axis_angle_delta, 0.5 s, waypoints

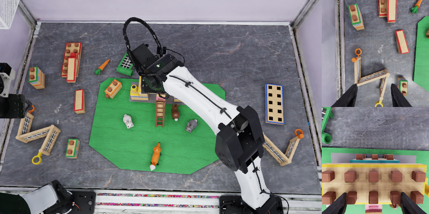R 381 -4 112, 35 -1 -94, -2 -100 0, 77. L 267 415 196, 41 0 -91, 0 -100 1, 51. Camera -1 -28 863, 38 3 -93, 3 -100 -2

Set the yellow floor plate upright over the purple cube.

right position: 0.4 -0.2 0.2; rotation: -0.65 0.19 -0.74 0.6; gripper: 3.6
left position: 0.0 0.0 0.0; rotation: -0.80 0.59 -0.13 0.1; gripper: 5.1
